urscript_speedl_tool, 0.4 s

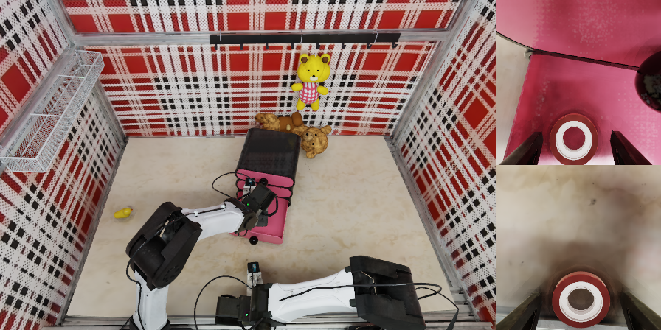R 21 880 211, -3 94 33, 99 -1 11, 75. L 4 852 493, 2 82 57, 100 0 -4, 63. Camera 896, 0 77 63, 100 0 0

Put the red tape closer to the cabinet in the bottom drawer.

speedl(in_tool([0.003, 0.000, -0.003, 0.00, 0.00, 0.00]), a=5) # right
rq_move(44) # right
speedl(in_tool([0.004, -0.006, -0.085, -0.08, 0.10, 0.11]), a=5) # left
rq_move(69) # left
